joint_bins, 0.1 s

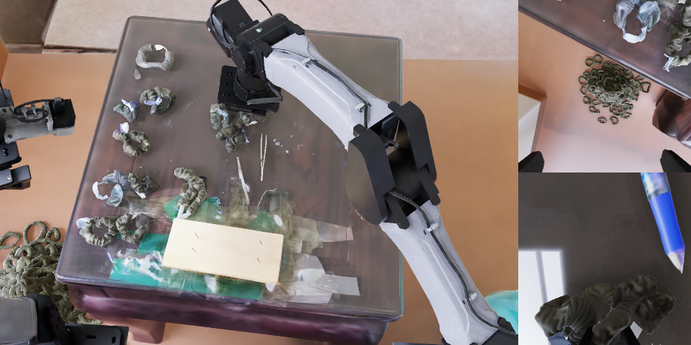R joints 40 148 139 -65 1 42, 431 49 42, 21 16 -96, -2 -99 -17, 20. L joints 14 80 71 -72 2 81, 252 372 159, 13 0 -99, -91 -39 -12, 92. Camera -88 -7 843, 44 3 -90, 5 -100 0

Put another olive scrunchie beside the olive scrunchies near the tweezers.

128 127 127 129 128 128 30 128 128 128 128 128 128 255
